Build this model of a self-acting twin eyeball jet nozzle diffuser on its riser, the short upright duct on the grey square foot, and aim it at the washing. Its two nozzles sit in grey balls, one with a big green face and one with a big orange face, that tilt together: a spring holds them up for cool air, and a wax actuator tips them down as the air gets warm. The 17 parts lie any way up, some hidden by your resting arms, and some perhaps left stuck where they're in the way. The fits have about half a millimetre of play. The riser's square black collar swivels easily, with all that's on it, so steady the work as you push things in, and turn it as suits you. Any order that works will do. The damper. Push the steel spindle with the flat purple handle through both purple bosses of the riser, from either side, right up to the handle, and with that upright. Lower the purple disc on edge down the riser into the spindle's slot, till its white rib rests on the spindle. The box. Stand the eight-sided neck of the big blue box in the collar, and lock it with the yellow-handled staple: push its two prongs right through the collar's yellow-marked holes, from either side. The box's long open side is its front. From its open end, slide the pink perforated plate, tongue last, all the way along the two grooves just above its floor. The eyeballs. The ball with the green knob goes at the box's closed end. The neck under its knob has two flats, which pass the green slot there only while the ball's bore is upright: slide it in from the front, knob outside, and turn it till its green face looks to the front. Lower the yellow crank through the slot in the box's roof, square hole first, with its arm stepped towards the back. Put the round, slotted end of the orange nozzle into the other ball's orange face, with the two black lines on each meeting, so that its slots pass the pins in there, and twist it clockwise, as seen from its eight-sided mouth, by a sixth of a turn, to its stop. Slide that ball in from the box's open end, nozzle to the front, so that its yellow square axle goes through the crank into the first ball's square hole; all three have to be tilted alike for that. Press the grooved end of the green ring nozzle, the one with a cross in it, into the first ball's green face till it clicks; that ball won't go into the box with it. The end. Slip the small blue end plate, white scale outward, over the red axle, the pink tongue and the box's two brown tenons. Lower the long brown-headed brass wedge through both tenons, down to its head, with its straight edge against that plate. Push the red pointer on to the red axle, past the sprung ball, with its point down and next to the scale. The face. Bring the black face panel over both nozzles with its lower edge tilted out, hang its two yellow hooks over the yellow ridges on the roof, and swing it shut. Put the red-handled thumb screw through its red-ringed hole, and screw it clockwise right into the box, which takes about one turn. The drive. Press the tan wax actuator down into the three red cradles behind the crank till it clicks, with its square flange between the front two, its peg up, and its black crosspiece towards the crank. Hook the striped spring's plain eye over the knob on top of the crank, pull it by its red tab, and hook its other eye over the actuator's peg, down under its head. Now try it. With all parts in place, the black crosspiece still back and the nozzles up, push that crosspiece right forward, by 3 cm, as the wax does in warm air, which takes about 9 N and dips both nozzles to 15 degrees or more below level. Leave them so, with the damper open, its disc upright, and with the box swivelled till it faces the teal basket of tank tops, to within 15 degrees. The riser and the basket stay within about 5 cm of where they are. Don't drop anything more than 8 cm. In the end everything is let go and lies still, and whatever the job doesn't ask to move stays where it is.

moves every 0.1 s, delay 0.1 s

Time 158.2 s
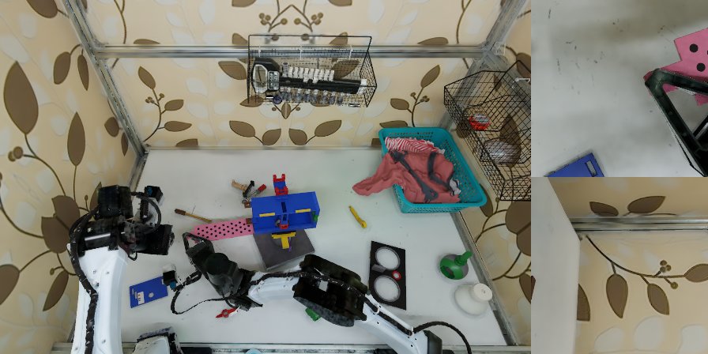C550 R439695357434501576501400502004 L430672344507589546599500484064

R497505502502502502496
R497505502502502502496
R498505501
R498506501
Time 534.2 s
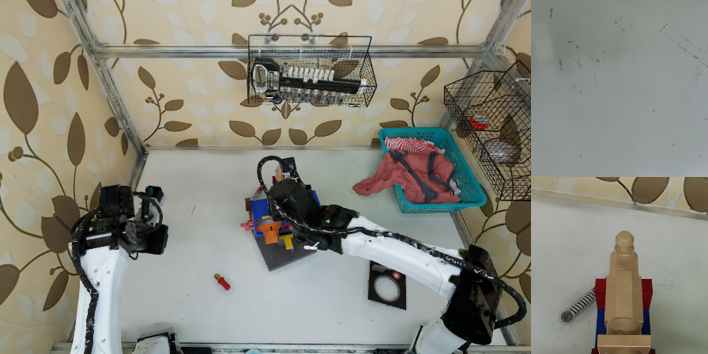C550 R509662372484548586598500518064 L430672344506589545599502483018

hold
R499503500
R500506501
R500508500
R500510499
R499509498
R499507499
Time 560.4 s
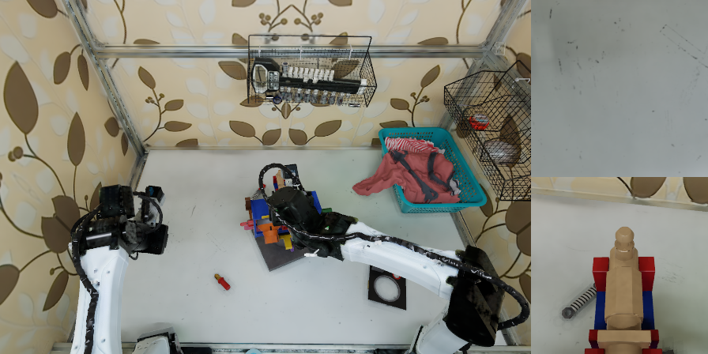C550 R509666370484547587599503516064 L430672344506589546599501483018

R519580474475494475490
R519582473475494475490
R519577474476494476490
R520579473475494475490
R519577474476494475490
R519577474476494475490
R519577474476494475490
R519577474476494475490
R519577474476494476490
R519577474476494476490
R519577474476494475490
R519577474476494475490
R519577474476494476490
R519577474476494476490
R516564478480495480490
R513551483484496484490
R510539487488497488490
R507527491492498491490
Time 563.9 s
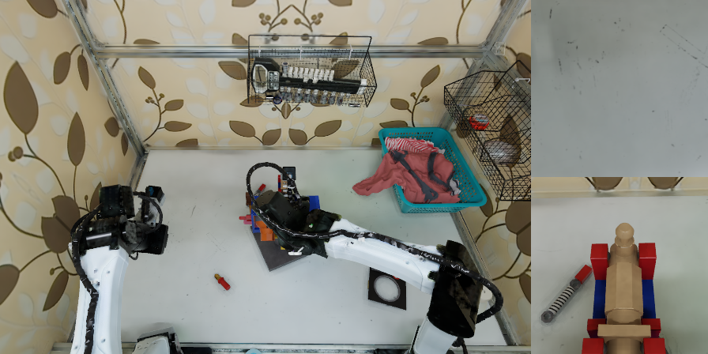C550 R510668370503549587600503495064 L430672344506589546599501483018

R503500499501512501490
R502500499501508501490
R501499501501505500490
R500500501501503499490
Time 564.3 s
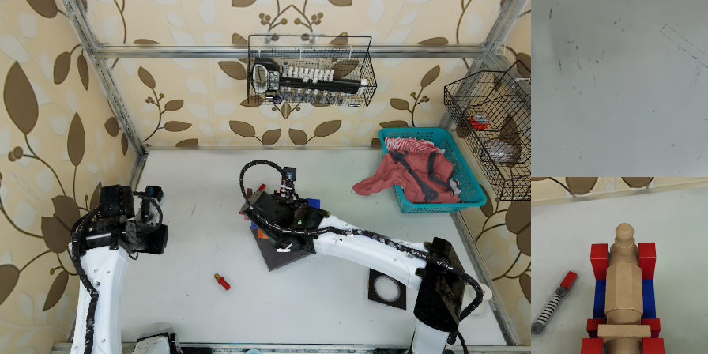C550 R510668369511549586599505484064 L430672344506589546599501483018

hold
R500500500500501499514
R501499500500500500509
R501500500500500500508
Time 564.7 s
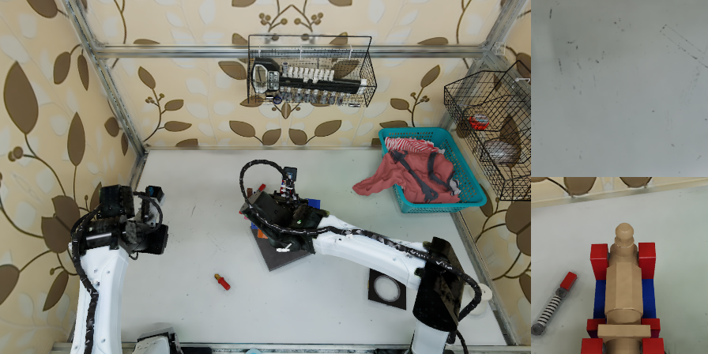C550 R511668369512550586599504484069 L430672344506589546599501483018

R498496503
R498492504503501503500
R499490505503501503500
R499490505503501503500
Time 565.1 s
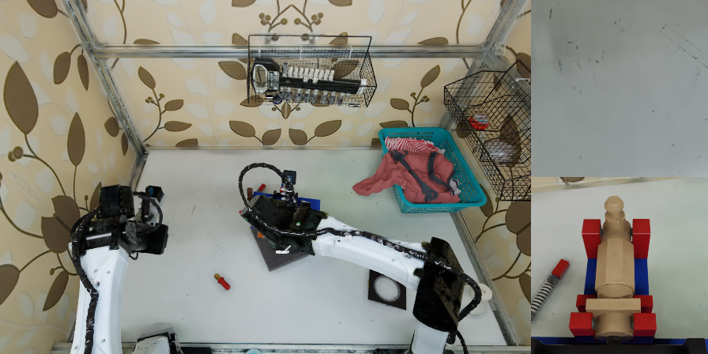C550 R511670368512552585599502484073 L430672344506589546599501483018

R499490505503501503500
R498490505503501502500
R498490504503500502500
R497491504503500502500
R497491503503500503500
R497491503503500503500
R497492503503500502500
R499493502
R500495501
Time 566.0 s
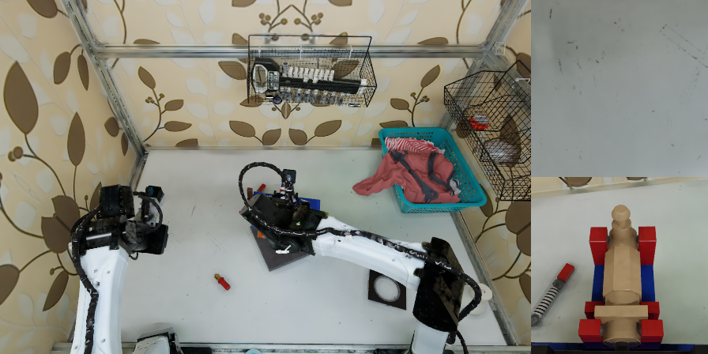C550 R510669368511550586599504484073 L430672344506589546599501483018

R501497500
R501498500
hold
hold
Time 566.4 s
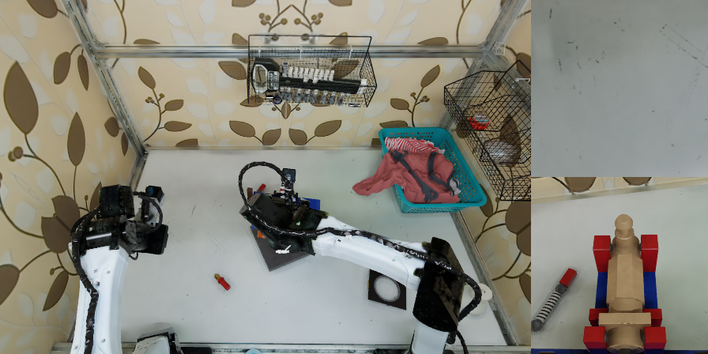C550 R510668369511549586599505484073 L430672344506589546599501483018

hold
R499492488 L511504513499503500519
R498485476500501501500 L523507526499505499519
R500467472 L531510538498507499511
R500453469 L530508544500505500500
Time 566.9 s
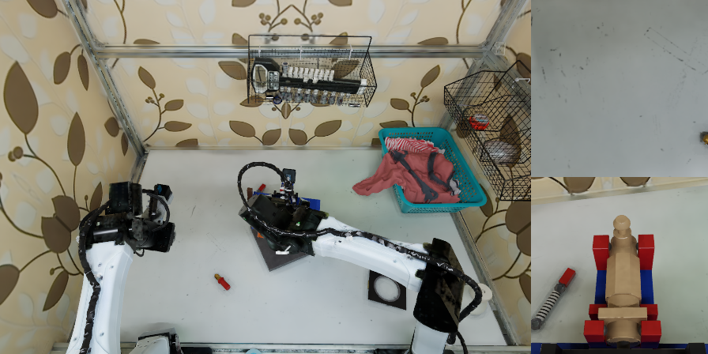C550 R509666366511549586599504484073 L436675347510590543597500477036

R510440477498502499500 L528505547502504501500
R521436484495503495500 L528501548503503501500
R545468484486503488500 L529502549503503501500
R563510481476502479500 L530503549502504501500
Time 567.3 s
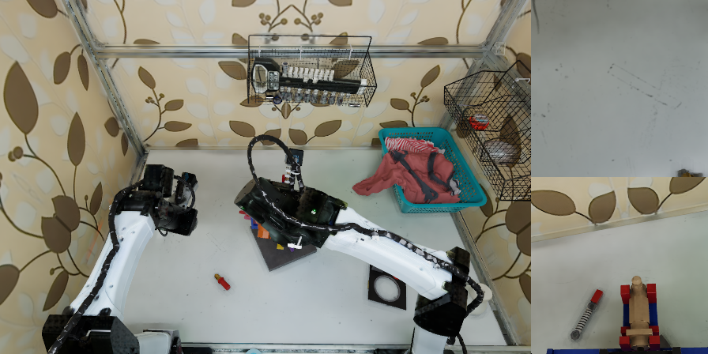C550 R510639360507547588598515485073 L447679360514591538595498468036

R575550477468499474500 L530505548502504500500
R579556475465497478500 L530506547501505500500
R577548471467494486500 L531506547501505500500
R572540470469492493500 L533507546500506501500
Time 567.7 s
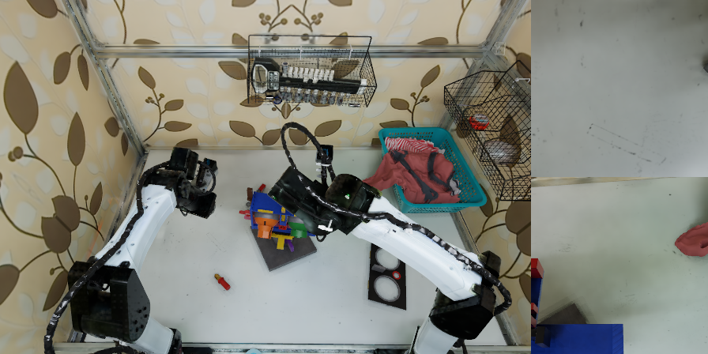C550 R533645357521563575598491481073 L457682374517592536592498461036

R567541471472490497500 L534508545500506501500
R563543472473488499500 L533509543500506501500
R558544474476485502500 L532511541499506501500
R553542477479483506500 L532512540498507501500
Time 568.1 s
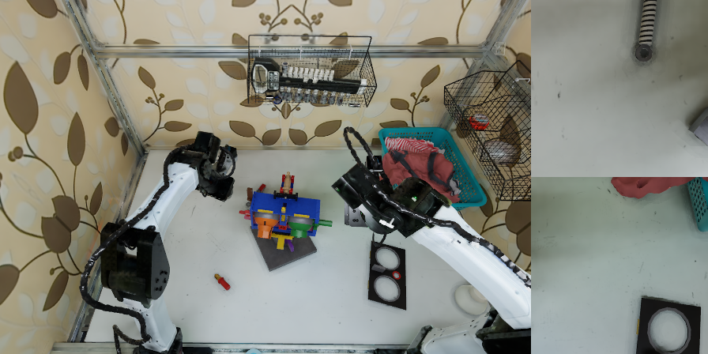C550 R562654349522578559597484485073 L468685389520592534589498454036

R551540479483481509500 L533514538497508501500
R548539481487479511500 L534516535495509501500
R539536484491478511500 L531517529494508501500
R530532488495476511500 L528517524494508502500
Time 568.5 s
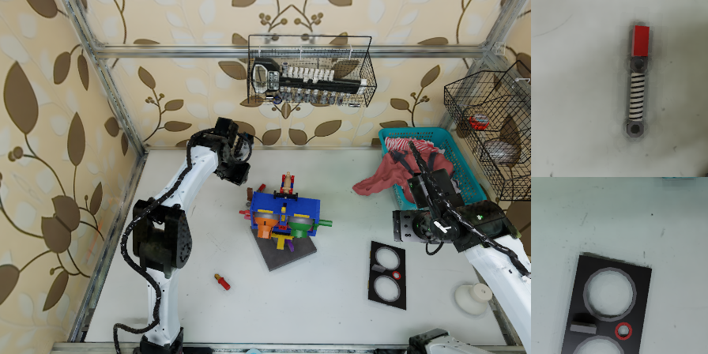C550 R588664341516587548599488489073 L479687404522591534586498448036

R513525495498477510500 L520516512493507502500
R502519500499478510500 L513514505493505502500
R490512504500482508500 L506513496493504502500
R485509505500486507500 L502512493494502502500
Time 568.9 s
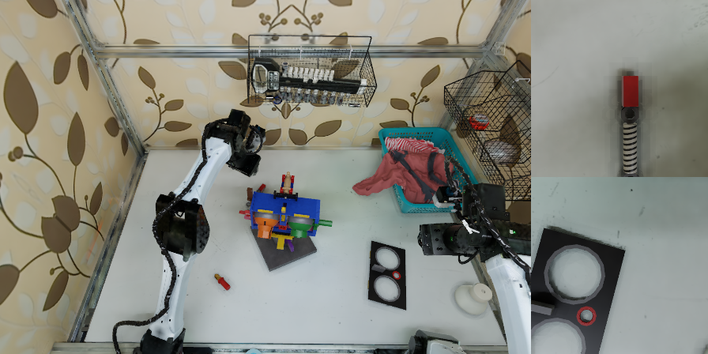C550 R600670338506588547600493501073 L486689412524592532583498444036

R484509504499489507500 L501512492495502501500
R486509503499492507500 L502511494496502501500
R488509502498494507500 L502510495496502501500
R488509502498496507500 L502510495496502501500
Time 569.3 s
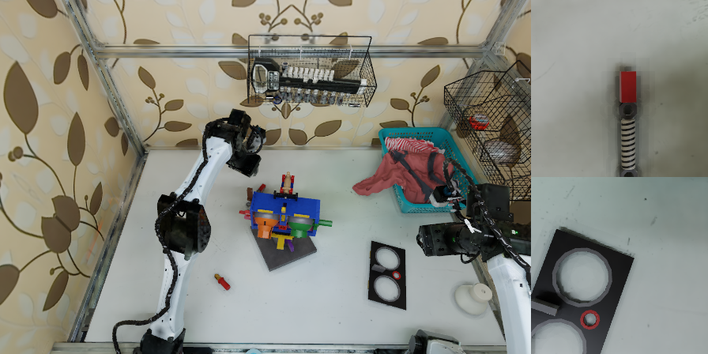C550 R598670338503588548600493507073 L486689411523592530583498444036

R490508501498497506500 L502509496497501501500
R493506501498498504500 L502507498
R497504501 L501503500
R499502501 L500503500
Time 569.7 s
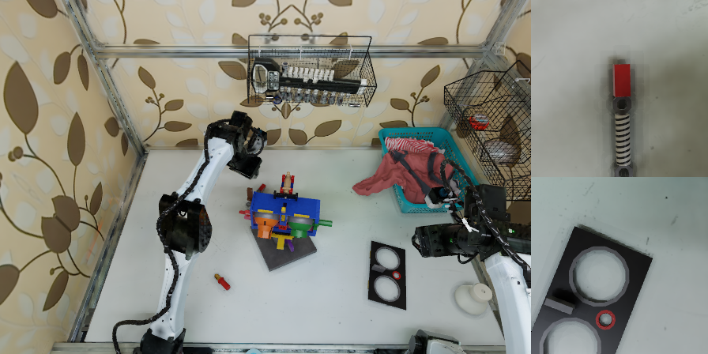C550 R596672339497588547600498510073 L486691410523593528582497443036

L499502500
hold
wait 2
L500507502502500498500
L502513503504499496500
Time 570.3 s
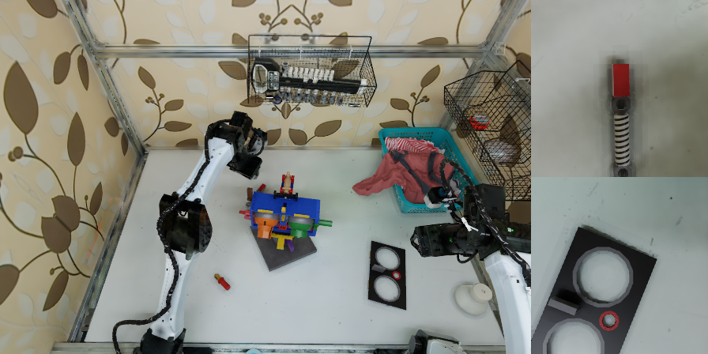C550 R596672339496588546599499510073 L486692410523594527582497443036

L503512505507499495500
L507494512514499492500
L509477520520498490500
L510472522522498489500
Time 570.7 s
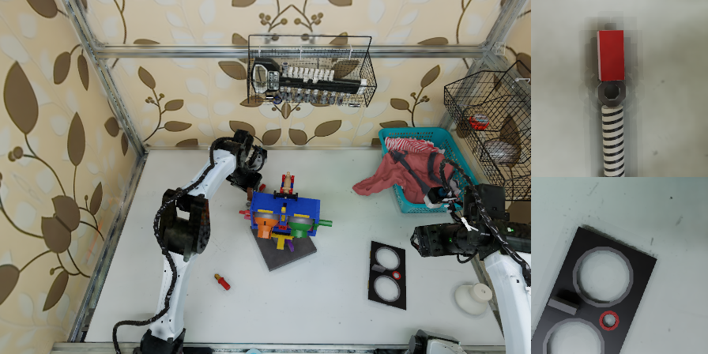C550 R596672339496589546599499510073 L486708406523595521581494442036

L511476523521497489500
L510482522519497489500
L510486521518497489500
L509485520518498489500
